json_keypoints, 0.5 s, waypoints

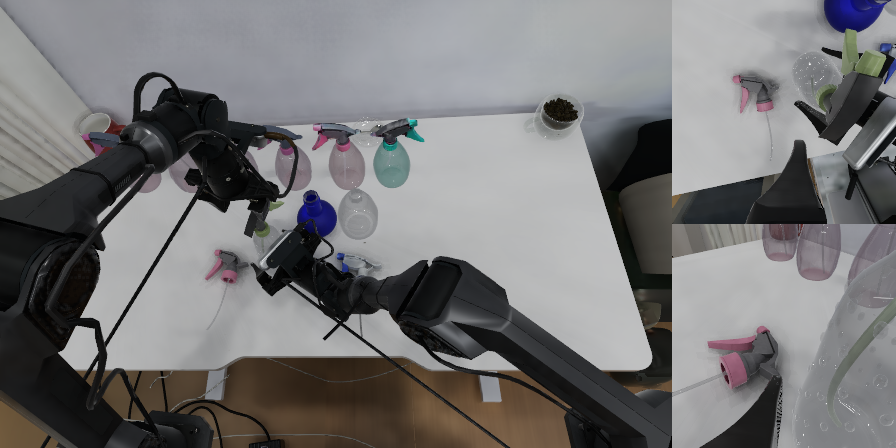R 362 206 67, 59 70 -40, 77 -64 1, 85. L 356 209 252, -1 1 -100, -26 -96 0, 61. Camera 2 -1 850, 47 9 -88, 0 -100 -10
{"right": {"points": [291.2, 122.1, 115.7, 321.1, 240.1, 66.9, 402.2, 172.6, 67.5]}, "left": {"points": [356.9, 207.9, 371.8, 345.5, 169.6, 251.6, 366.9, 247.6, 252.0]}}

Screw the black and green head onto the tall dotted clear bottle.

{"right": {"points": [285.3, 114.2, 59.4, 319.7, 237.5, 31.5, 400.4, 170.3, 31.8]}, "left": {"points": [357.9, 207.0, 372.9, 347.1, 168.2, 252.7, 368.5, 246.8, 253.1]}}
